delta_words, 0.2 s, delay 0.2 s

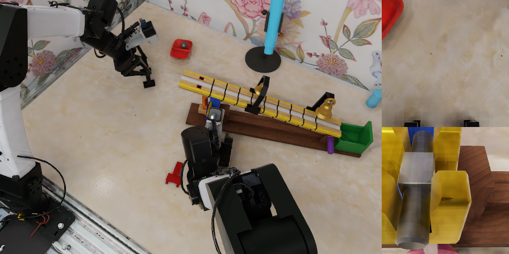R 61 701 437, 24 47 85, 97 -4 -26, 52. L -139 648 647, 62 77 17, 27 0 -96, 62. Camera 714, -1 83 55, 100 1 0

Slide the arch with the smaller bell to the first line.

R left 6 up 17 away 7 tipaway 3 tipleft 1 open 1 L right 0 tipaway 0 close 40
